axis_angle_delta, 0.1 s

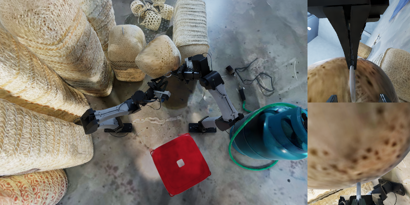R 242 -60 392, 35 76 -55, -26 -49 -83, 3. L 213 -14 366, 67 -72 18, -24 -45 -86, 45. Camera -218 49 1237, 32 0 -95, 0 -100 0

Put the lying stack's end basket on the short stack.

right rotation: -0.59 0.77 0.24 0.1; gripper: 0.0
left position: 0.9 -0.7 1.1; rotation: -0.92 -0.04 -0.38 1.6; gripper: 4.6
